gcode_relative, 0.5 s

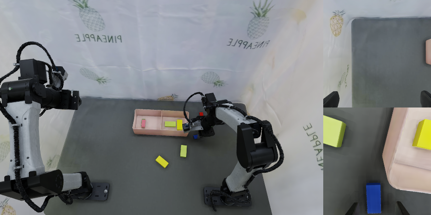R 285 -197 37, -5 25 -97, 98 22 0, 41. L 275 353 307, 46 -1 -89, -1 -100 1, 93. Camera -117 -14 926, 52 1 -85, 4 -100 2

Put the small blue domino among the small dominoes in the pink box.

T1 G91 G1 X-0.5 Y-0.2 Z-0.3 A0.0 B0.0 C0.0 S41.7
T2 G91 G1 X0.0 Y0.0 Z0.0 A0.0 B0.0 C0.0 S94.0
